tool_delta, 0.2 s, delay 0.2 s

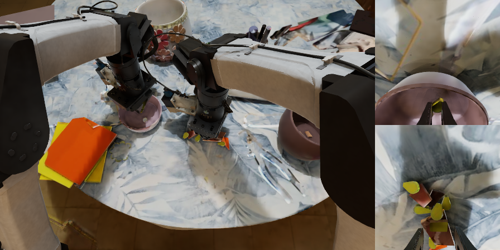R 43 526 261, 1 100 -1, 42 1 91, 36. L -134 528 327, -1 100 -2, 60 2 80, 12. Camera 556, -1 89 46, 100 1 0

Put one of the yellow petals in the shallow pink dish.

R500499505500500502501 L500500499500500501488
